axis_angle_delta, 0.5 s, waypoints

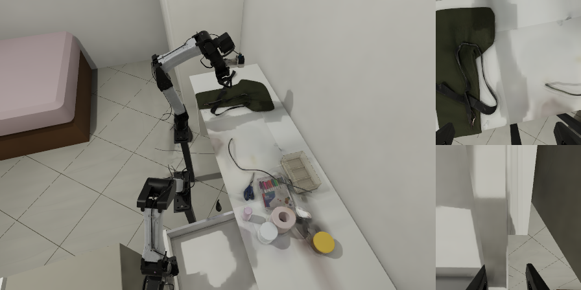R -63 -541 -9, 1 3 -100, -98 -20 -2, 39. L 279 244 302, 45 -2 -89, -2 -100 1, 95. Camera 133 -652 1061, 6 56 -83, 99 -10 0

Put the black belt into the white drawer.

right position: -0.1 -0.2 0.6; rotation: -0.95 0.29 0.06 1.1; gripper: 4.0
